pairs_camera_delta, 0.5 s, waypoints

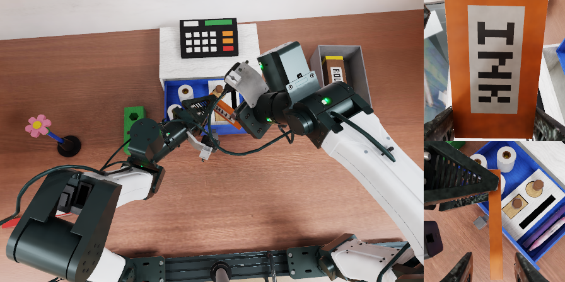R 62 -65 606, -44 -6 89, 63 -73 26, 31. L -4 -85 667, 74 -62 26, -11 27 96, 53. Camera 786, 0 -32 -95

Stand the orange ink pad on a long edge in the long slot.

R: position x=-12 y=-4 z=+29 rotation rx=-2.2 ry=+1.7 rz=-2.3 grip=-1 | L: position x=+1 y=-1 z=-3 rotation rx=+0.3 ry=+0.3 rz=+0.2 grip=-40
